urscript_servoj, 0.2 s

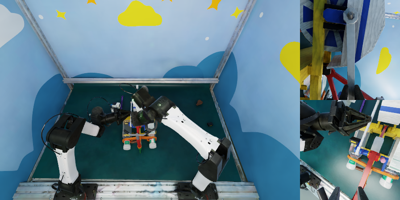R joints 48 95 101 -65 -8 29, 263 5 251, 24 46 -85, 38 -85 -36, 24. L joints -15 117 46 70 57 -97, 394 58 131, 31 -95 -2, 14 2 99, 8. Camera -99 -61 871, 63 -1 -78, -1 -100 0
servoj([0.8388, 1.6557, 1.7700, -1.1392, -0.1436, 0.5079]) # right
rq_move(188) # right
servoj([-0.2584, 2.0408, 0.8069, 1.2191, 1.0017, -1.7004]) # left
rq_move(232) # left

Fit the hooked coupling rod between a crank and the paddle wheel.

rq_move(187) # right
servoj([-0.2609, 2.0682, 0.8036, 1.2634, 0.9986, -1.6711]) # left
rq_move(255) # left
